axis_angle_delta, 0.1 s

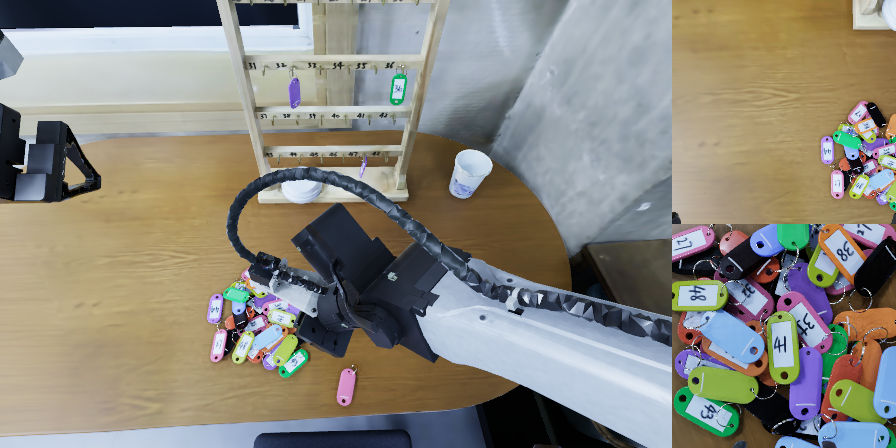R 219 34 74, 19 45 -87, 92 -38 0, 33. L 269 273 310, 46 0 -89, 0 -100 0, 93. Camera 55 3 548, 56 -2 -83, -2 -100 1

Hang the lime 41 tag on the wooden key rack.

right position: 0.1 0.0 -0.2; rotation: -0.64 -0.77 0.07 0.6; gripper: 3.4
left position: 0.0 0.0 0.0; gripper: 9.3
